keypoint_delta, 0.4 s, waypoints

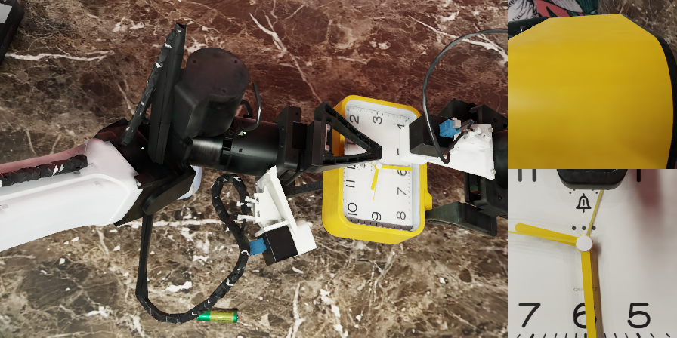R 187 625 190, -64 77 4, 8 2 100, 87. L 101 606 199, 96 28 -8, -28 96 0, 88. Camera 754, 0 95 31, 100 0 0

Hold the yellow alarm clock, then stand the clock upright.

R500500500501501519499500481 L499500500518441500484556501
